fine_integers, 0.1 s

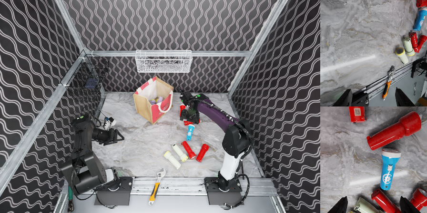R 346 -133 149, 15 0 -99, -25 -97 -4, 70. L 199 286 179, 14 -60 -79, 0 -80 60, 59. Camera -130 48 891, 63 0 -78, 1 -100 0
34560,-13326,14898,-30882,4039,-2272,6963,19856,28647,17890,24893,626,1699,5900

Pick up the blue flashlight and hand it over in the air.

32249,-15887,11280,-31228,5141,-956,6956,19851,28646,17893,24887,628,1683,5956
